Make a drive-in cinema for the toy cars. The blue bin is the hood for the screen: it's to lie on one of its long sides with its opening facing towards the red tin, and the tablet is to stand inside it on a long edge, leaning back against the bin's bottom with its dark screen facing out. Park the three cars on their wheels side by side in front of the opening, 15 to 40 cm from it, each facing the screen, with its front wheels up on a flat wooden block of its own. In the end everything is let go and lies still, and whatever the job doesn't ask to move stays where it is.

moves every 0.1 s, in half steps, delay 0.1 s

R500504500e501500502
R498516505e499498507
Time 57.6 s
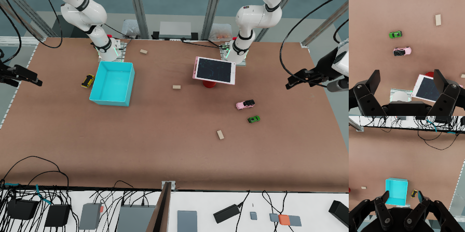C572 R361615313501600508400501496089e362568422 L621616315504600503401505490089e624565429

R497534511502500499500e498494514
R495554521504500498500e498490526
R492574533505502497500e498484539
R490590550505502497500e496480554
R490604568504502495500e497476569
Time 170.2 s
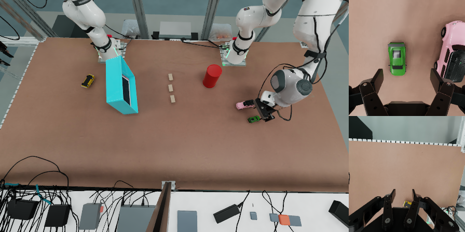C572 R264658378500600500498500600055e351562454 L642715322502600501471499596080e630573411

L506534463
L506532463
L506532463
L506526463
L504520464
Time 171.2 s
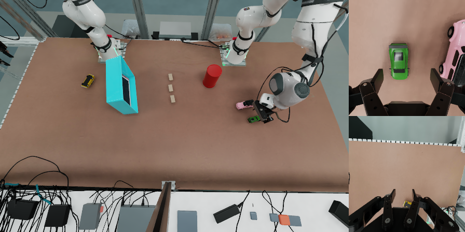C572 R264658378500600500498500600055e351562454 L643720320501600501472500596080e630575408

L502512479
L500508487
L498502496
L498496501
L497492504
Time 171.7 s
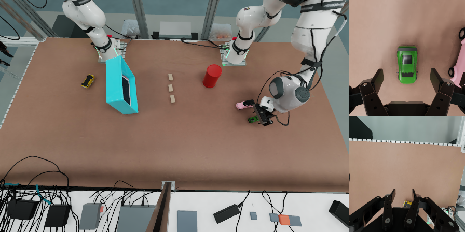C572 R264658378500600500498500600055e351562454 L644722317500600500472500596080e631578404

L498492505
L496492506
L496494506
L498494505
L498494505
L499494507
L499494507
L499494507
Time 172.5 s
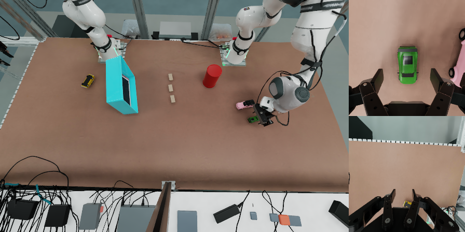C572 R264658378500600500498500600055e351562454 L644722316500600500473500596080e630578404

L499496507
L499498507
L499500507
L500500504
hold
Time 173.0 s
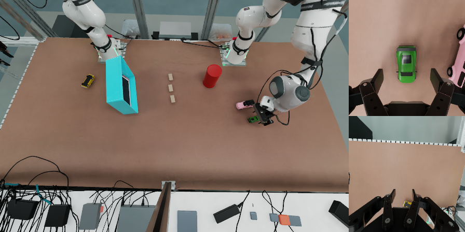C572 R264658378500600500498500600055e351562454 L644721317500600500473500596080e630577405

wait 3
L499514498
L499524498
L499532498
L500532496
L500536491
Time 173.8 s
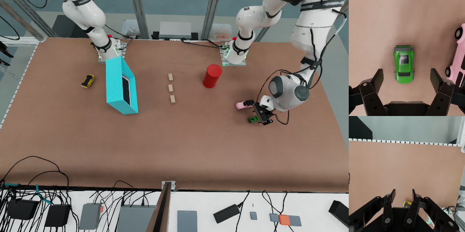C572 R264658378500600500498500600055e351562454 L643722318500600500472500596080e630577405

L501538488
L501542488
L500542487
L500544487
L500538487
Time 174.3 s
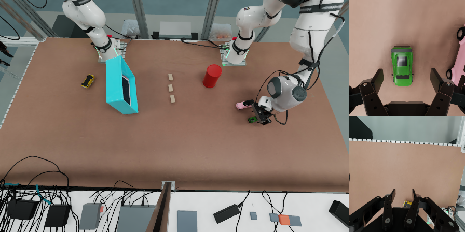C572 R264658378500600500498499600055e351562454 L643725319500600500473500596080e631578404

L500532487
L499526485
L499522485
L499518485
L499514485
